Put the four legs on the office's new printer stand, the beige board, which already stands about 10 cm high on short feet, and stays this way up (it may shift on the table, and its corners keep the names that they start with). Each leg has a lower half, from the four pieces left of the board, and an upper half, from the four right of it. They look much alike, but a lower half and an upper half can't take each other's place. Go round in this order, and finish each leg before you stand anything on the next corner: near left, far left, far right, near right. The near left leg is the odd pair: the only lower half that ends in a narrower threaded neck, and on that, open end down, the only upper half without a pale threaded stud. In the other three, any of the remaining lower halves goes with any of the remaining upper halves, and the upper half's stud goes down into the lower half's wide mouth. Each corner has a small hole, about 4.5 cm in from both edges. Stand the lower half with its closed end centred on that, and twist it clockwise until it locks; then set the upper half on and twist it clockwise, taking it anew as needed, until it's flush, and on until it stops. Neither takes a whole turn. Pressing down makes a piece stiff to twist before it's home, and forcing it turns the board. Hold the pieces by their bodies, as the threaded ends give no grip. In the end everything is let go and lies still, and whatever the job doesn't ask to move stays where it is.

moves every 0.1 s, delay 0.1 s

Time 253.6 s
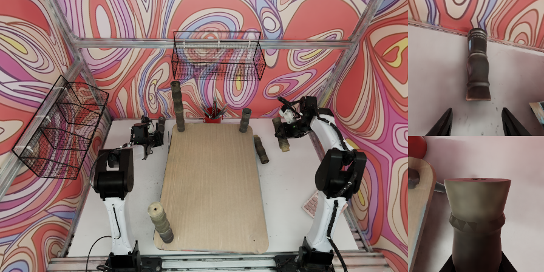C551 R587683407464584540592526529035 L442707422512560579596474505055

R471459508523485519500
R470458508524485519500
R470456508524485519500
R470455507524485518500
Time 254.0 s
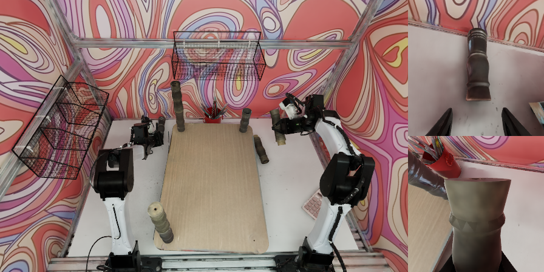C551 R580671409446568550583534544035 L442707422512560579596474505055

R471453507525485518500
R471452505524485519500
R471451504524485519500
R471450504523484518500
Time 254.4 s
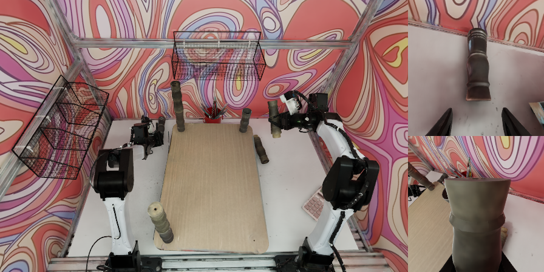C551 R573659411431547555572536559035 L442707422512560579596474505055

R472450503523483517500
R470450502523482516500
R468451500523481516500
R466454501522479515500
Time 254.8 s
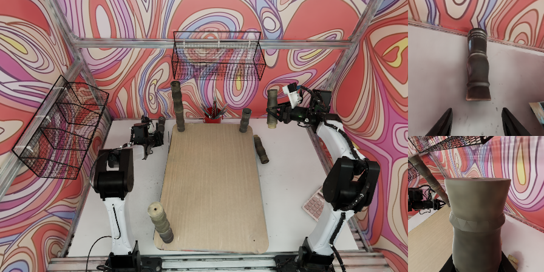C551 R567645413419525553559533574035 L442707422512560579596474505055

R467459503522478514500
R469467508521478512500
R470475512520478510500
R471485515520478508500
